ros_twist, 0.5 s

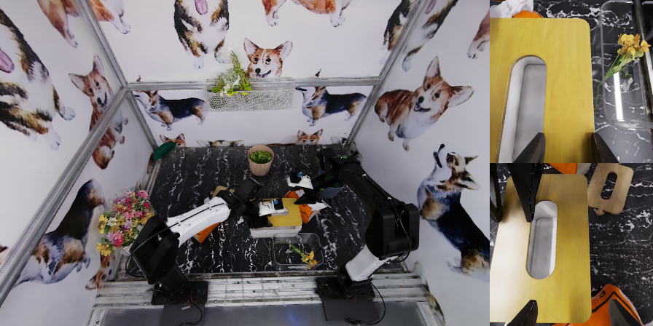R 300 -149 181, -2 67 -75, 100 2 -1, 59. L 219 -34 141, -1 -66 -75, -100 0 1, 41. Camera -122 60 896, 64 -1 -77, -3 -100 -1

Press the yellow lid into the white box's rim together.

right_twist: {linear: {x: -0.005, y: 0.069, z: -0.034}, angular: {x: 0.02, y: 0.01, z: 0.00}}
right_gripper: {position: 0.060}
left_twist: {linear: {x: 0.000, y: 0.000, z: 0.000}, angular: {x: 0.00, y: 0.00, z: 0.00}}
left_gripper: {position: 0.028}
